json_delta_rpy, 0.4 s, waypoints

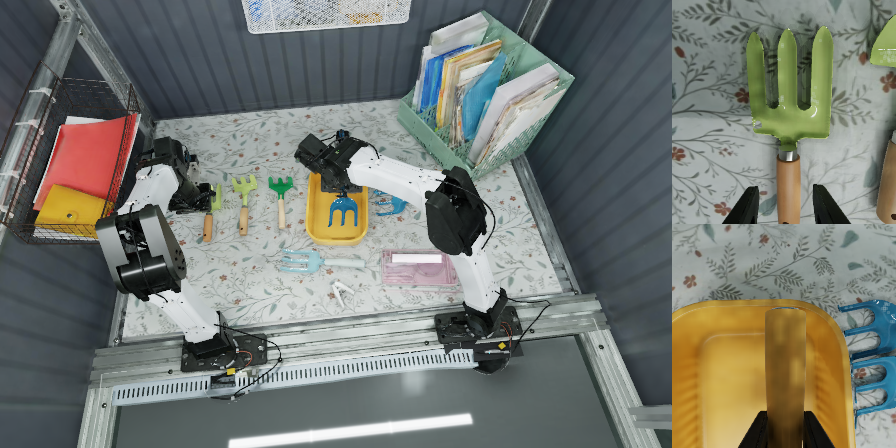R 377 -27 110, 47 -17 -86, -18 -98 9, 19. L 367 363 69, 21 1 -98, -1 -100 -1, 34. Camera -163 38 922, 46 -3 -89, -10 -99 -2

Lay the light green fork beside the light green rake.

{"right": {"position": {"x": -0.9, "y": -4.5, "z": -5.9}, "rotation": {"roll": -1.5, "pitch": 0.5, "yaw": -0.5}, "grip": 0.00}, "left": {"position": {"x": -22.1, "y": -45.5, "z": 72.1}, "rotation": {"roll": -0.5, "pitch": -0.8, "yaw": -0.4}, "grip": 1.00}}
